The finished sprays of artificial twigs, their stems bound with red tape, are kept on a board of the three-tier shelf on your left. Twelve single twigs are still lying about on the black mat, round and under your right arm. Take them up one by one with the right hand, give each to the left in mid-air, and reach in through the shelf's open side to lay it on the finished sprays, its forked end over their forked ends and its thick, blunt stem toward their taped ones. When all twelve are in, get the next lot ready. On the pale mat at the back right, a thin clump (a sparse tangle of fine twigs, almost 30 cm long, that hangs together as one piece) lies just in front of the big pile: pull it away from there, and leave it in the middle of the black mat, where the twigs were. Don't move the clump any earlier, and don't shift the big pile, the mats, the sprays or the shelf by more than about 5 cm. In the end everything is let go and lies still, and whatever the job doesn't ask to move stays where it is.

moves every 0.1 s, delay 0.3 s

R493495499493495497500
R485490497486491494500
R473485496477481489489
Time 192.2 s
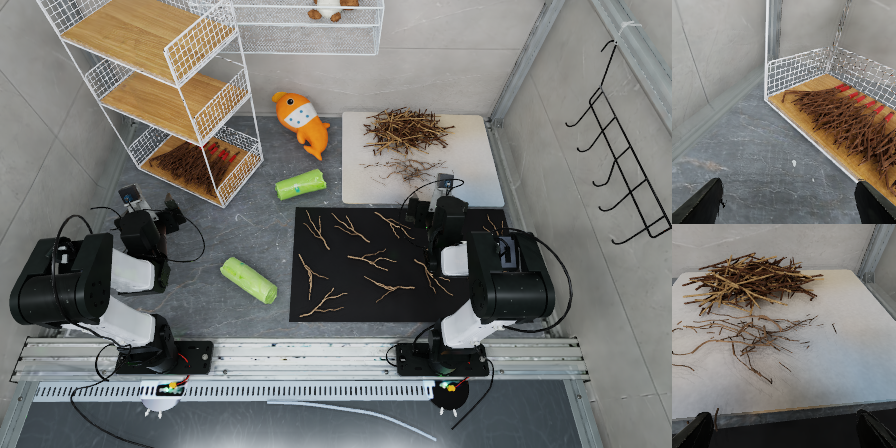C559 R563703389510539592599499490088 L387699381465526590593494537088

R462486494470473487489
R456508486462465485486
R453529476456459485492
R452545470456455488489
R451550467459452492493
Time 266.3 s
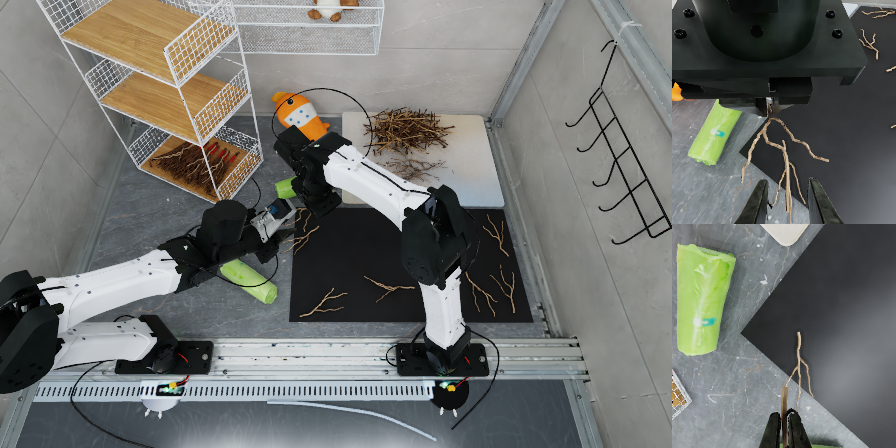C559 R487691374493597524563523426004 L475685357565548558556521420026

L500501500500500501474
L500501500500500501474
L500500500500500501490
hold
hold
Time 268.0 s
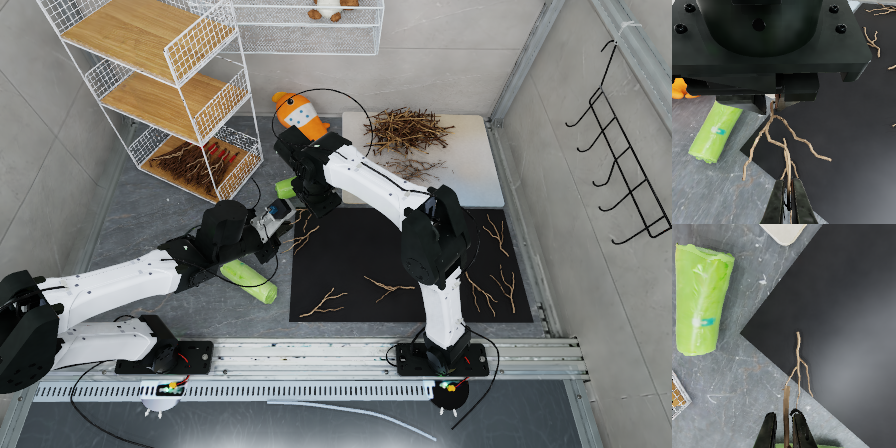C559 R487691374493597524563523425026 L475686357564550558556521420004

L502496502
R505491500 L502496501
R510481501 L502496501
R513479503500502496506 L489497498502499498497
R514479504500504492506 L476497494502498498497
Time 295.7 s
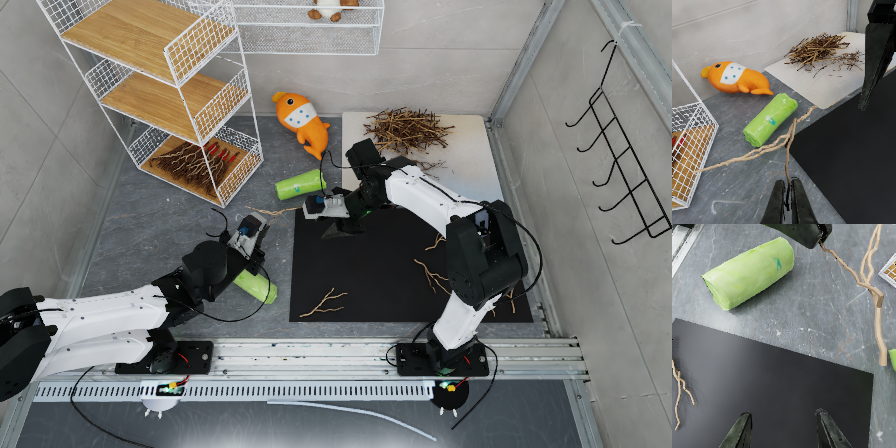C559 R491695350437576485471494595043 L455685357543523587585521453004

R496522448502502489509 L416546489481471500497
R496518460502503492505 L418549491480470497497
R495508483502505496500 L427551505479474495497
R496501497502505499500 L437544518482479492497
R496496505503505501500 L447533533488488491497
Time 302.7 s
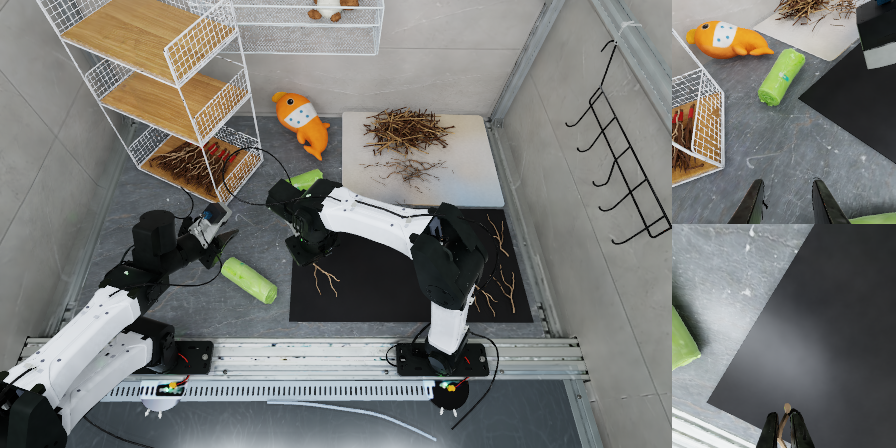C559 R486701348492599507593505536007 L451689351562545565562524425032

R499476538503556509494 L504496500504497496500
R499476537503556509494 L498495504503496497500
R500476537503556509494 L498497503502497497500
R499476538503556510494 L499498501502499498500
R500476537503555510494 L500498500502499497500
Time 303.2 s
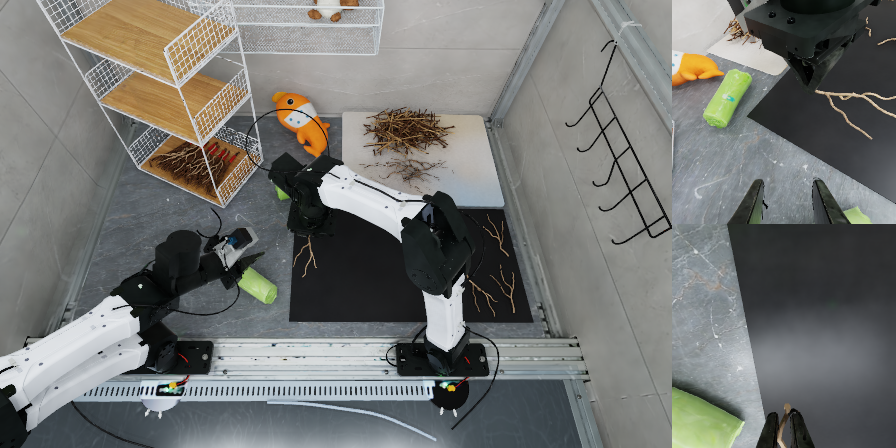C559 R486697362492599512594511469007 L457689346566543562557525422032

R501478531503548509494
R502479525503540508494
R502481515503527506494
R501482508504516504494 L501498500
R500483505504508502494
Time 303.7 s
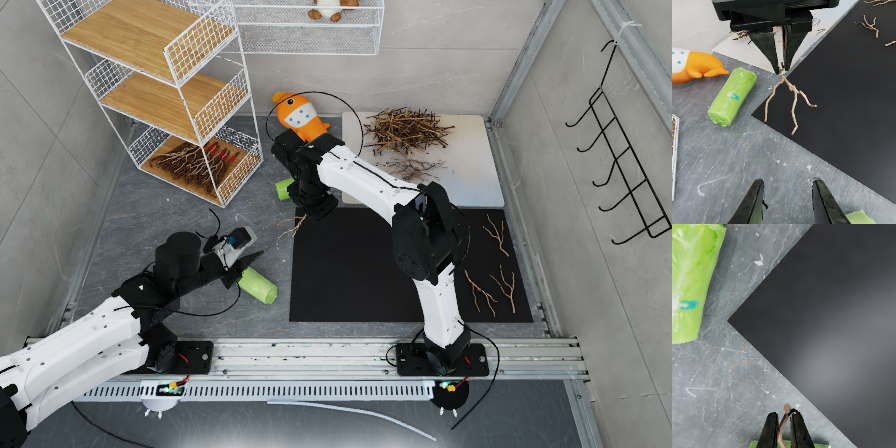C559 R485695374493598517563518425007 L457690347565542563559524423032

R499483504504505502494
R499483504504503502494
R499483504504502502494
R499485503504501501494
R500488502503500501494
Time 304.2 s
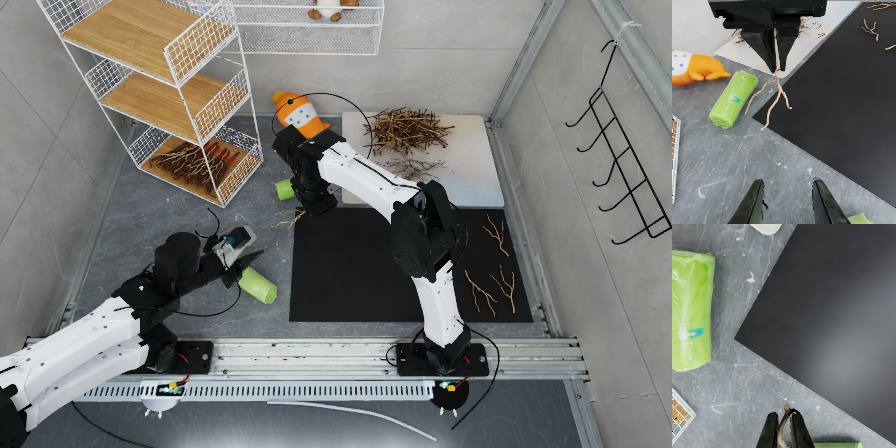C559 R486695375493598518552518417007 L457690347566541563559524423032

R500490501
R501492500
R500493500
R500494500
R500495500
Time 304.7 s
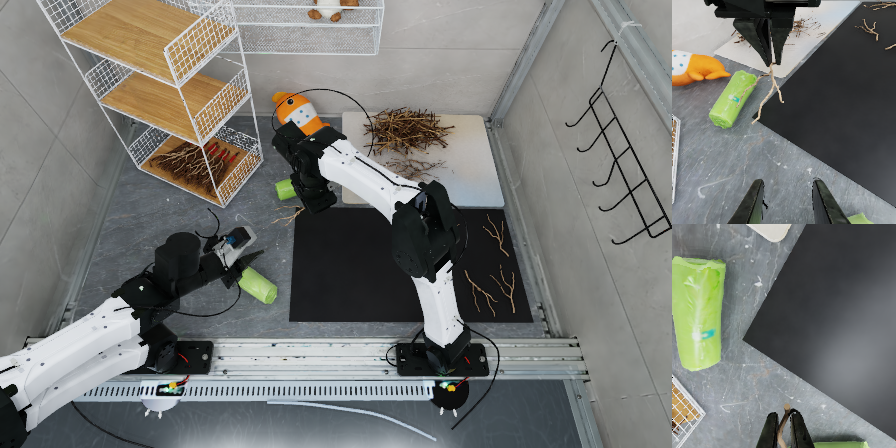C559 R486692376494598520551520417007 L457690347566541563559524423032

R500497500
hold
hold
hold
L499500511498506502500
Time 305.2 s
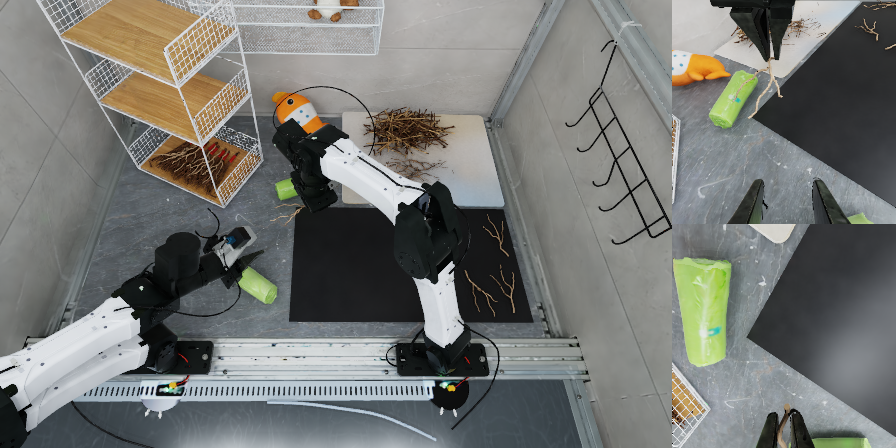C559 R486691376493597521551522417007 L457690347566541563559524423032

L499499523497513503500
L504495538497519502500
L516487542499527499500
L530480531504526495500
L535479520507521494500
L534479510508514494500
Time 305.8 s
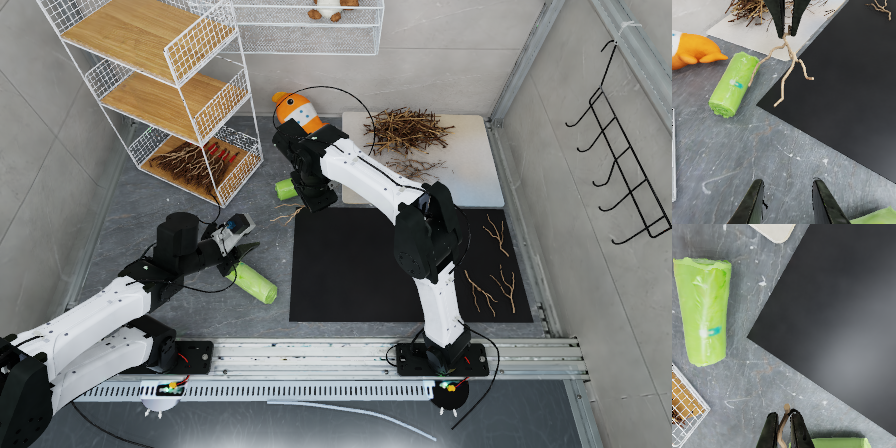C559 R486691376493597521551522417007 L455695358567552553552518416032

L532484509506509495500
L521486509505505496500
L512487508504503497500
L505487508503501497500
L504488507503501497500
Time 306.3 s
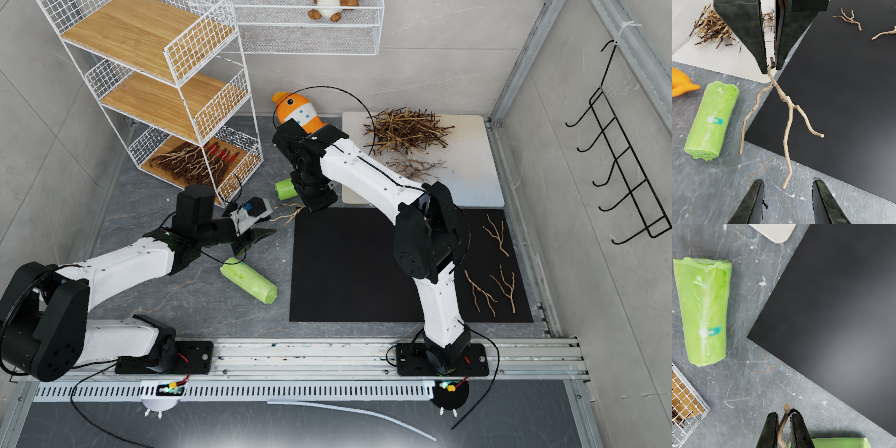C559 R486691376493597521551522417007 L465693362577548542537520409032

L504490506502501498500
L504491505
L503492504
L502496502
hold
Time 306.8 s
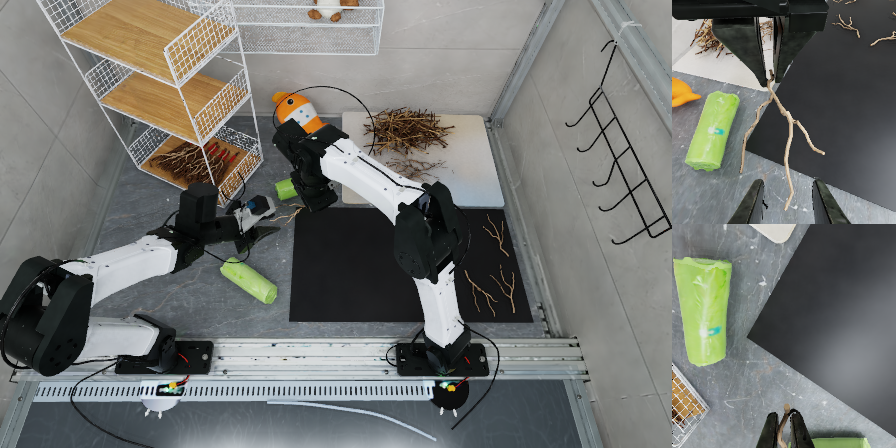C559 R486691376493597521551522417007 L466691364577546543538521410032

hold
hold
hold
hold
hold
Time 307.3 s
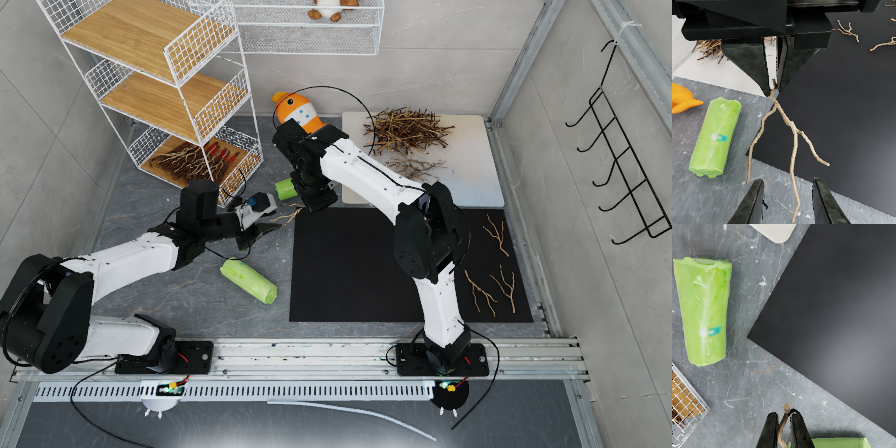C559 R486691376493597521551522417007 L467691364578546542537521409032

L501498498
L503496496
L502496496
L501496497
L499497498
L498498499
L498498499501499501468
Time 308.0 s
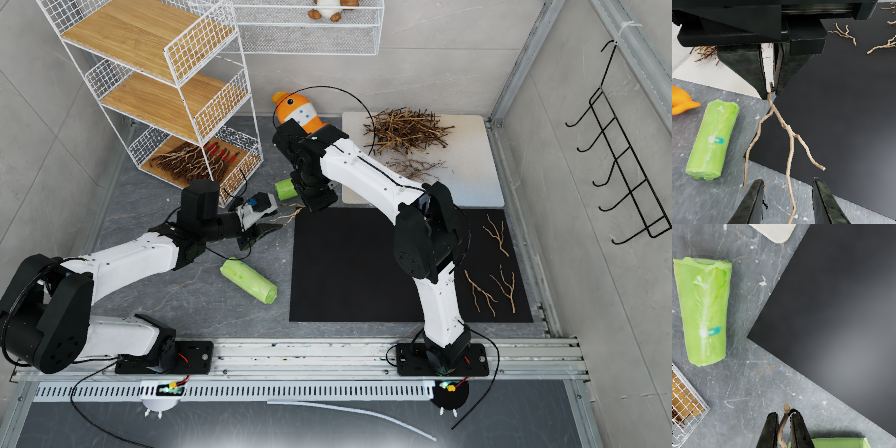C559 R486691376493597521551522417007 L468690364579545542536520409032

L499498498501499501468
L499498499501499501487
L499499500501499500495
L499499500501499500495
L499499501501499500495
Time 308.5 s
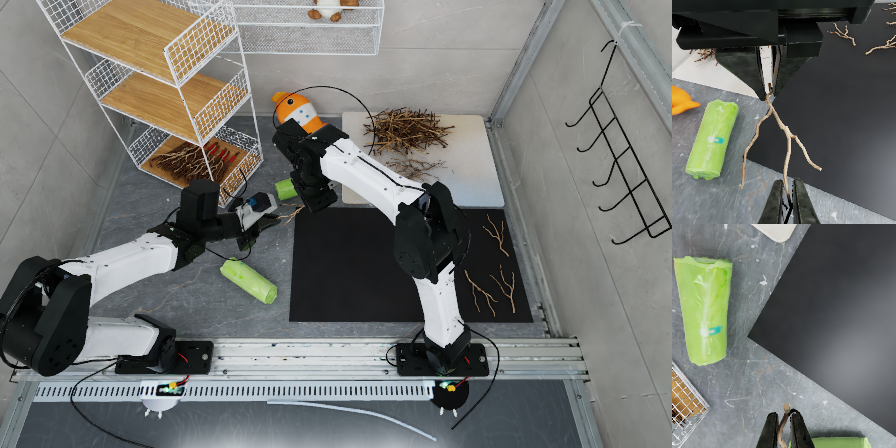C559 R486691376492597521552522417007 L468690363578546542537520409006

hold
hold
R501501500500501499522
R501501500500501499522
R501501500500501499517
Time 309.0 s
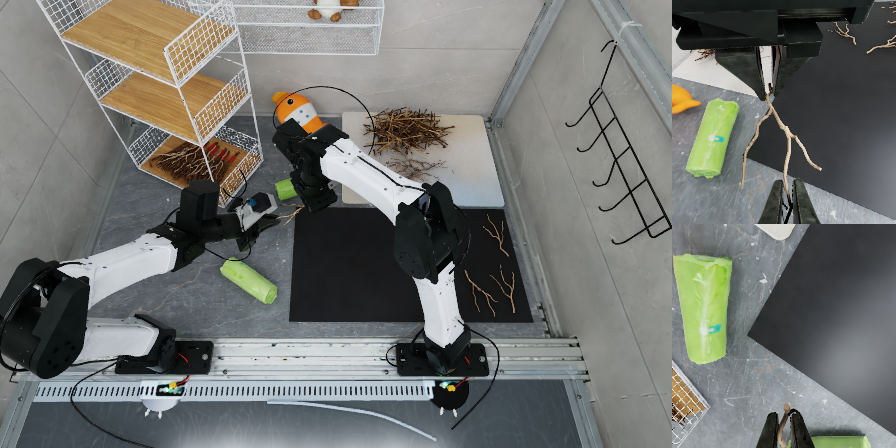C559 R486691376492597521552522417008 L467690363578546542537520409006

L500503499
L500505499
L500505498
R508490501500498500500 L500505498
R516480501501496500500 L500505498
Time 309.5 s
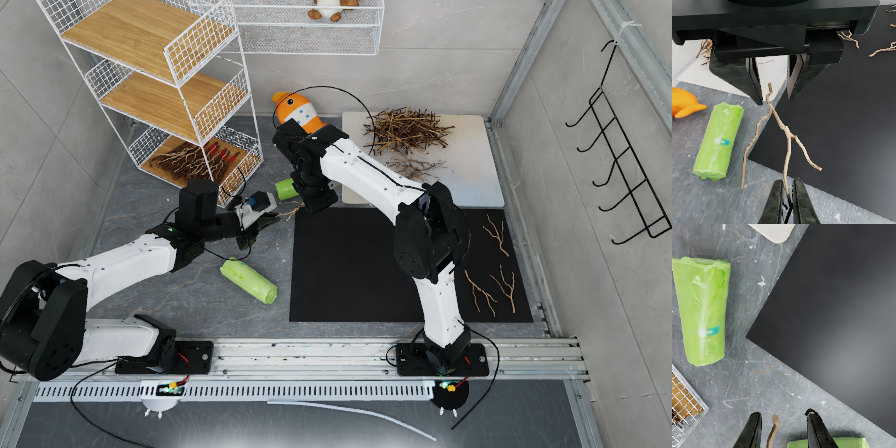C559 R486691376493598521552521417027 L467688364578544544538522410006

R530480495502484500500 L487505495
R542482490504474500500 L473505492498498500495
R551495481505460500508 L451504489498494499495
R549507479507449500508 L436502486498490498495
R545517480509442500509 L429504480497487497495
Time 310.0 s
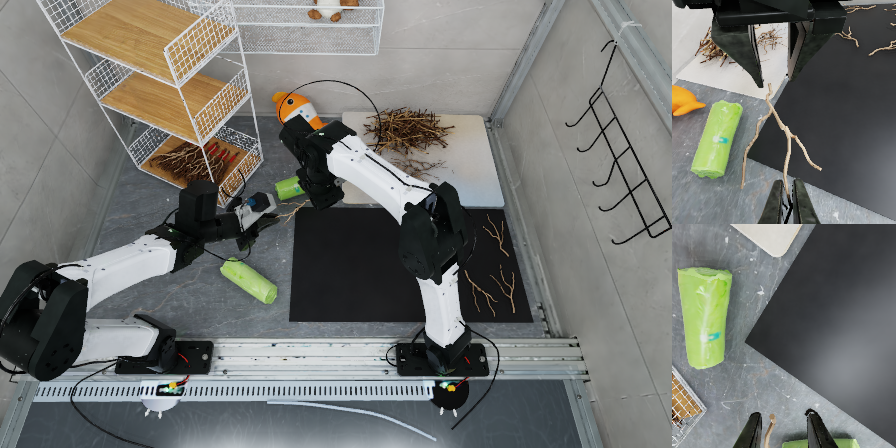C559 R497687374493598521561521424029 L462690363576545546541521411006

R542520482512438501505 L429508474495485496495
R540519484515436502508 L431512467492482495495
R539517484517434502506 L435514462491479493495
R538515485519434502508 L439517467491479491495
R538516484521433502505 L443520475490480488495
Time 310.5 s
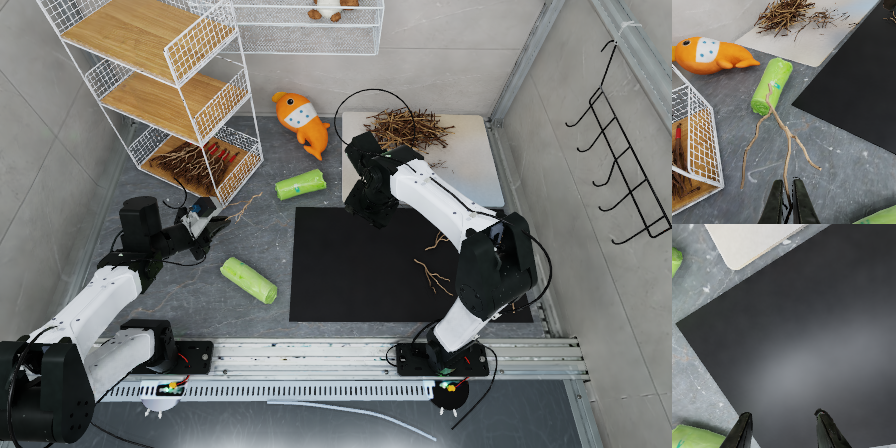C559 R521693364485597518592521466041 L432689361562542567565521427006

R539517483522433501507 L446520495491487487495
R539518481524433501505 L447518512493493487495
R538518481526432501507 L449508530498500490495
R539519479527432501505 L445495544505503496495
R532516481526438502505 L452488544509504501495
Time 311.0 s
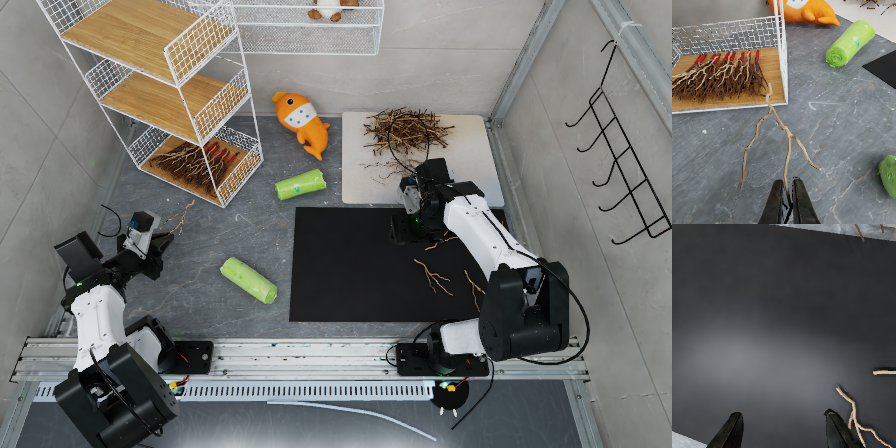C559 R543701356473594520593519532052 L403698355540547579589502454006

R527514482525443503500 L461487539510505502495
R511510486519456504500 L480488523508504501495
R496506490513468505500 L492490511506503499495
R485501494508479506500 L500491502504503498495
R485500496505487507500 L501492501503503498495
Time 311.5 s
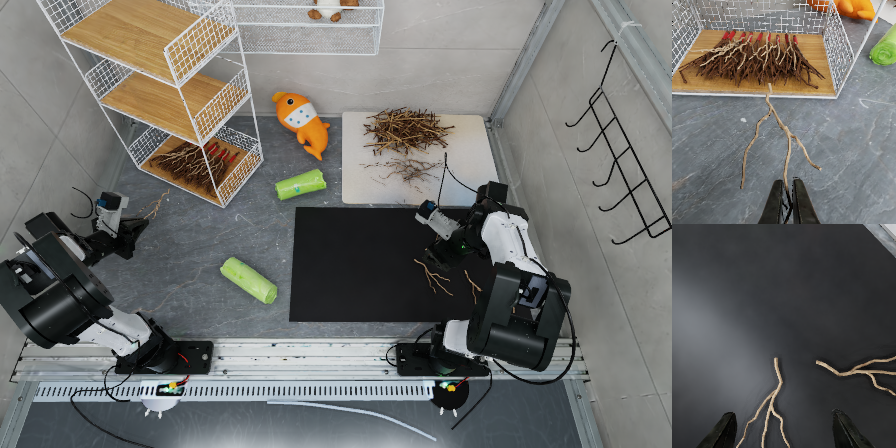C559 R562707351464590523559503581058 L385700370543546578588499453006

R486501495502493507500 L501492500503502498495
R487501496501495507500 L501492500503502497495
R489501496500497506500 L501494500502502497495
R492500498500499505500 L501496500
R495500498500500503500 L502499500
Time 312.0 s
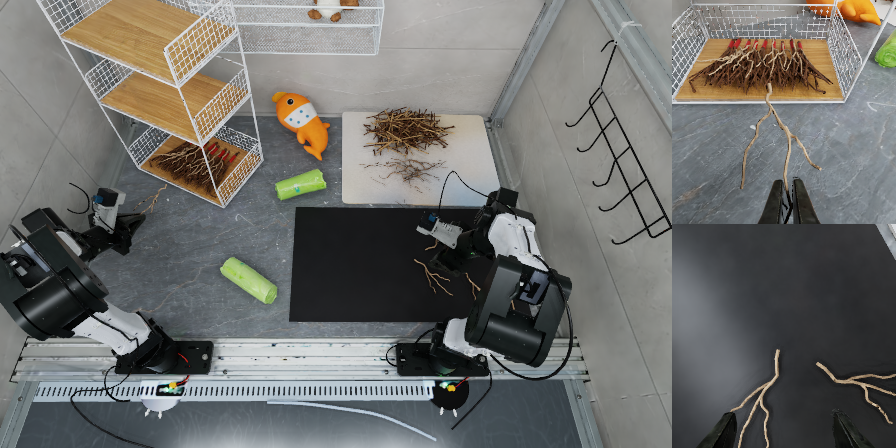C559 R560707350459588523547499588058 L385699371543544579588500452006

R497500499 L502502499
L501502499
L500502499
hold
hold
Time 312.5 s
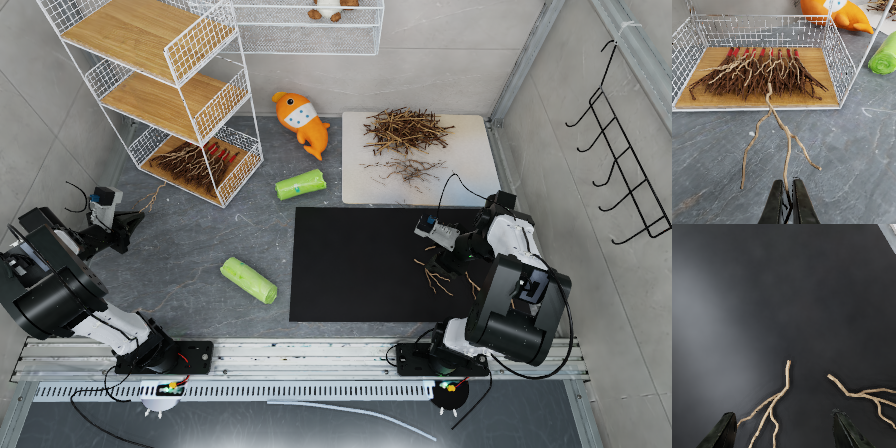C559 R558707349455586522546501589058 L385698371545542579587499450006

hold
R498506502495502491479 L503502514
R495512505490503482479 L506503527499502501495
R495523507486505473488 L510504551498503501495
R501531511485509467500 L511504569497503503495
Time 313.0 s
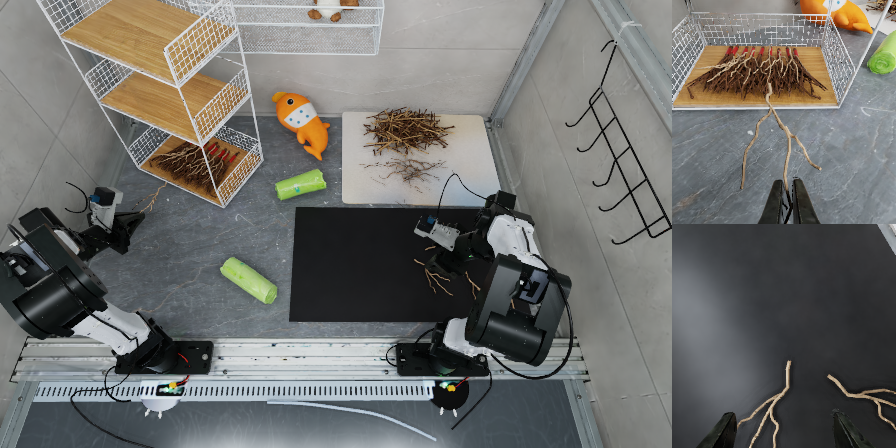C559 R557708349455587521546502589050 L385698371545542579587499451006

R510532514490511472500 L509504581498502504495
R516528516497511479500 L507504584498501504495
R518519516503510487500 L506506581498500504495
R514515513504506491500 L507509576498499504495
R511510509503504494500 L507513555499498503495
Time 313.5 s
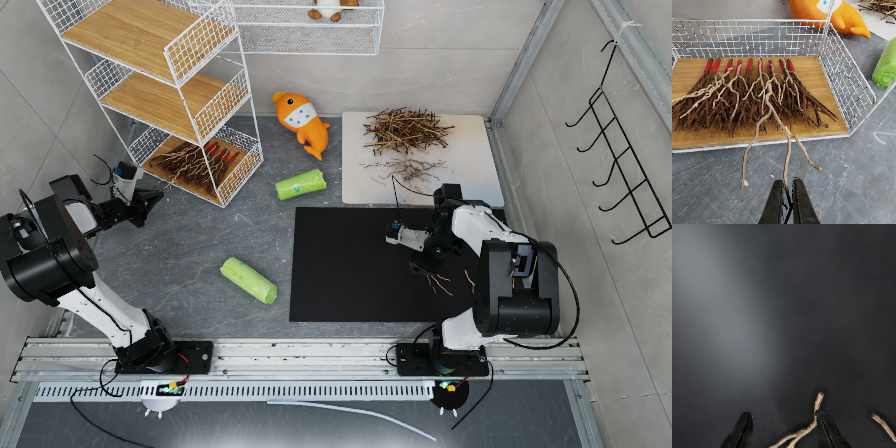C559 R551719349480598502545507589038 L392701395555544571580495441006

R509506508502503496500 L505517538499497503495
R507503507502502496500 L502518523499496502495
R507503505502502497500 L500515519500496503495
R507502504501501497500 L500507515502496503495
R507502504501501497500 L500501512503497503495
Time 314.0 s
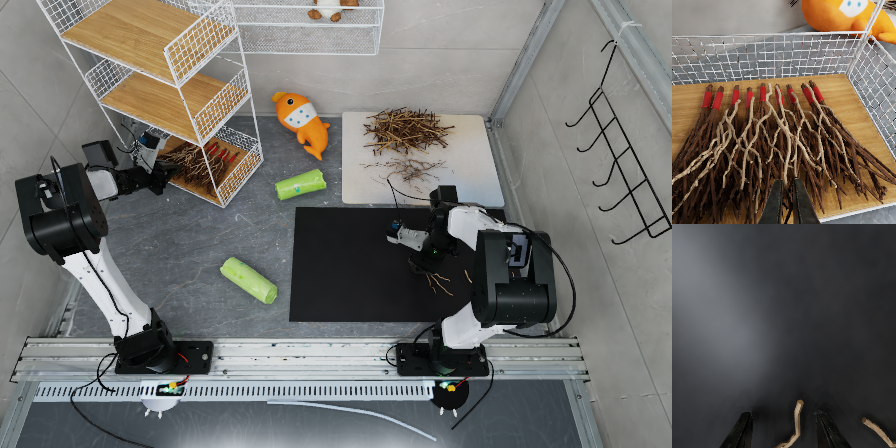C559 R553722351485599505550503587038 L396708415556547568579494439006

R505502503501501497491 L499498510503497503514
R504501503501501497491 L499499508502497503511
R503501501500501498495 L499500507501498503509
L499500507501498503500
L500500506501498503500
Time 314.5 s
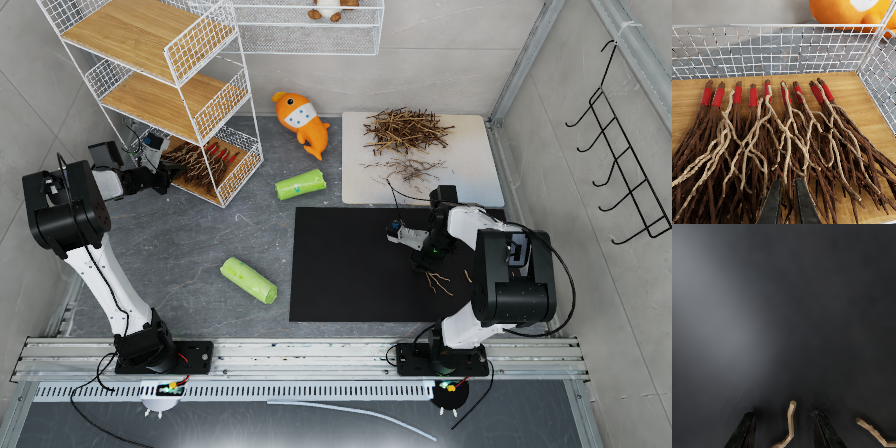C559 R554722352487599506550501586030 L396709417555546569580495440017

L499500505
R501501500500500500480 L499500503
R500500500500500500480 L498500501
R500501499499500500489
hold
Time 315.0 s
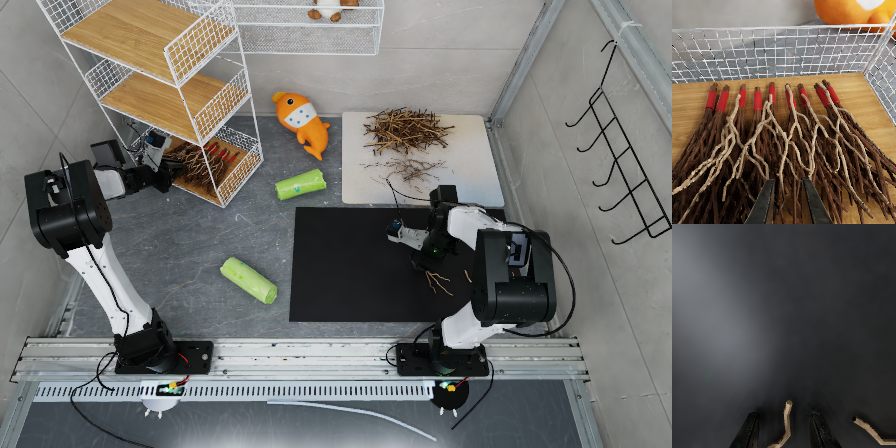C559 R554722352488599507551500586016 L396709418553547571581497441017

hold
hold
R500500500500500500489 L492494489
R500500500500500500489 L485487479
R500501499500500500492 L485477461500502500500
R500500499500500500492 L486466445502504500500
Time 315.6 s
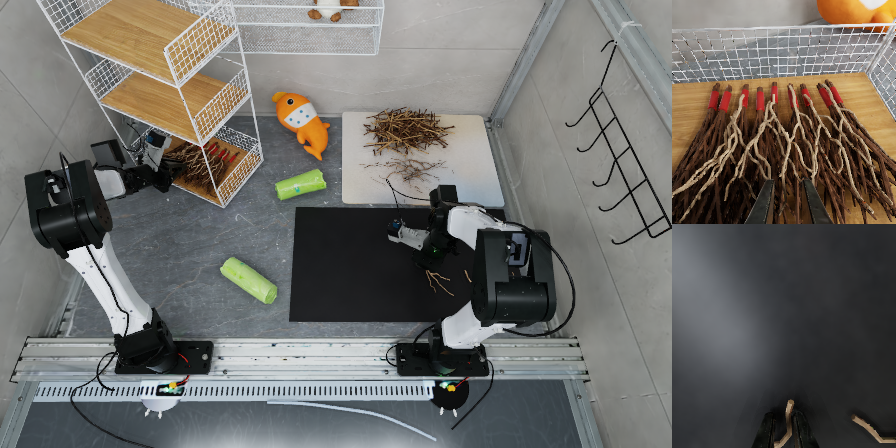C559 R554722352488599506551501586008 L395709418552548571581498441017

R499486500500500500492 L511461437504508501500
R498472500500501500492 L534463437506512502500
R487452504500511501492 L558474437505514502506
R476436509502520502492 L570480439506516502506
R458439512502534504492 L575483441506516503508
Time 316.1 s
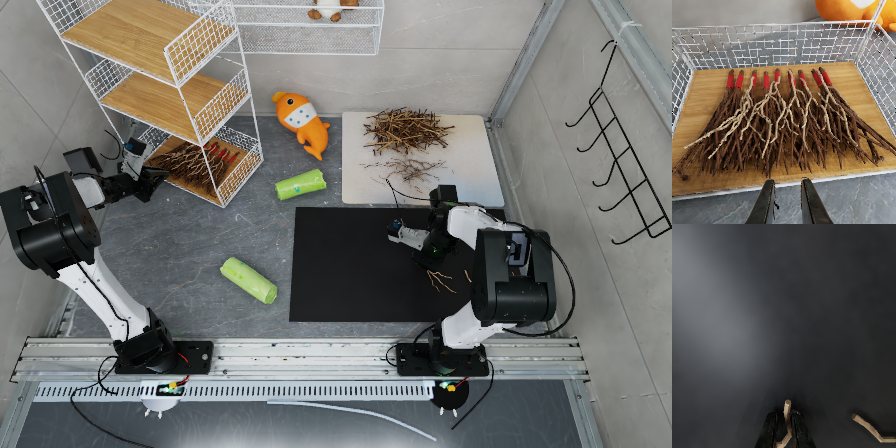C559 R555720351489599504552502585008 L393699400552548571580502440018

R448451509499545506492 L572483443508514503500
R443468507497554507492 L568484444509512503505
R442477510497560508492 L564487445508510504500
R442482515498564509492 L561490446507508503505
R442481519500566510492 L559493447506506503500
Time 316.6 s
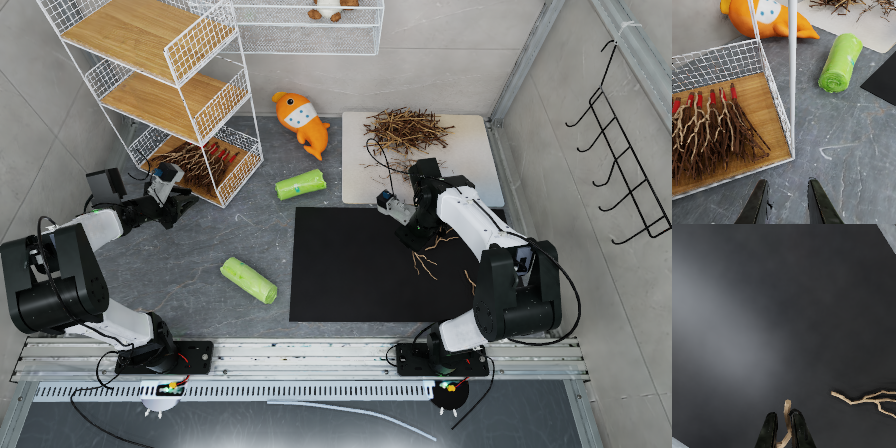C559 R539702357489599511576501565008 L420694379563545563567510426027

R441479522502566511492 L556497447505504503505
R441478524503566512492 L553500449505502502500
R441478524503565513492 L540502460503499502500
R442478523503564514492 L528505471501495502500
R452480519503555512492 L509506489500492502500
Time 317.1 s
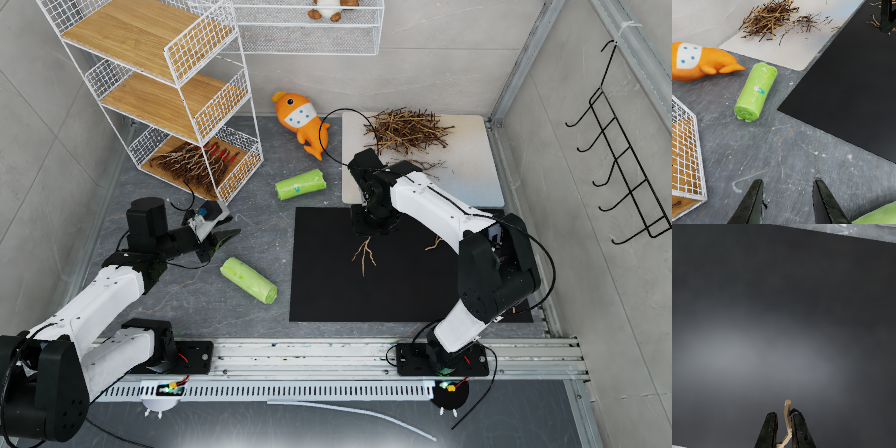C559 R514699362491598515600510500008 L449688355573541555550522417034

R462482516503547511492 L497509499498490501500
R480485510502532507492 L490510504498491501500
R492488506502520504492 L492508503499494501500
R499489503503511502492 L494506501499496501500
R500489503503506501492 L496506499
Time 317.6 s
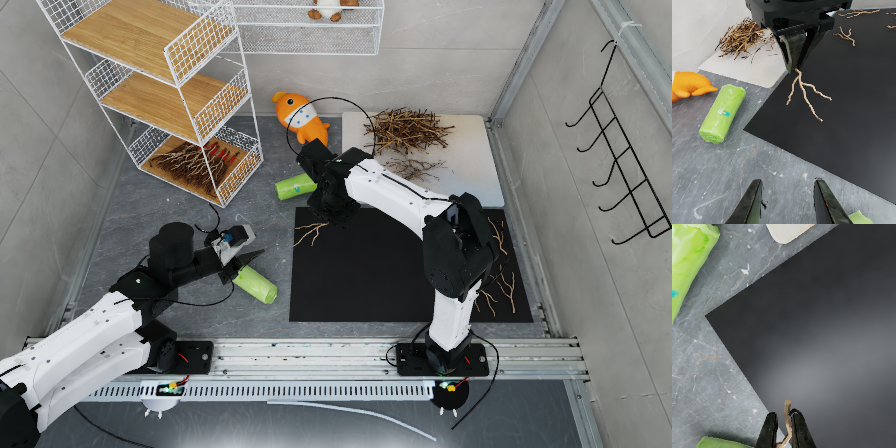C559 R494695369491597522578521442008 L458688347572540557551525418034

R498489503503503501492 L497505499
R498489503503501501492 L498505499
R497490503503500501492
R498492502
R499494501
